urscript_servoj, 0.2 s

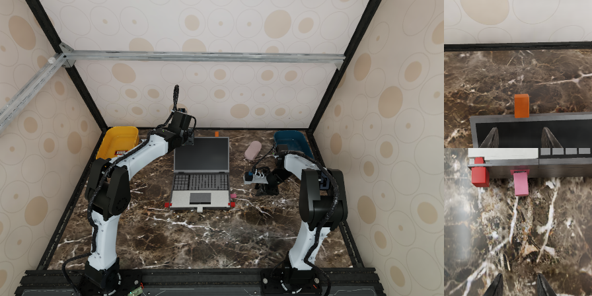R joints 0 106 69 -53 -28 -90, 324 -224 57, -1 47 -88, 100 0 -1, 32. L joints -27 122 104 -25 -19 -17, 544 93 170, 76 -2 -65, -3 -100 0, 37. Camera -129 -50 875, 65 -2 -76, -1 -100 2
servoj([0.0085, 1.8560, 1.2051, -0.9271, -0.4824, -1.5711]) # right
rq_move(168) # right
servoj([-0.4664, 2.1326, 1.8095, -0.4385, -0.3248, -0.2912]) # left
rq_move(152) # left

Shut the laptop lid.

rq_move(167) # right
servoj([-0.4709, 2.1496, 1.8180, -0.4089, -0.3607, -0.2985]) # left
rq_move(151) # left
